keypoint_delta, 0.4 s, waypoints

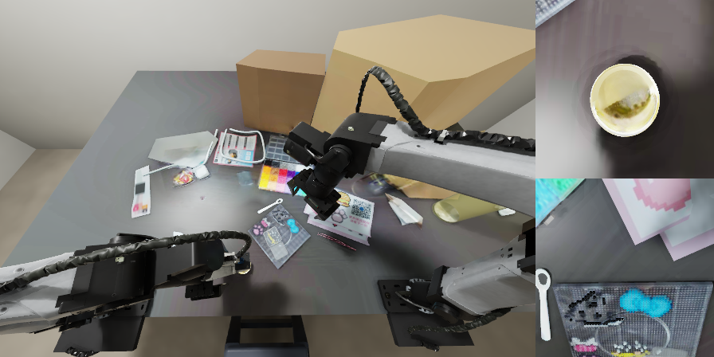R 109 434 168, -11 99 -7, 64 2 -77, 83. L -108 486 14, 38 93 3, 12 -1 -99, 71. Camera 541, 1 87 50, 100 -1 0

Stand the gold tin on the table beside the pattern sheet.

R478555484553498540547500547 L542521503504500509504497500
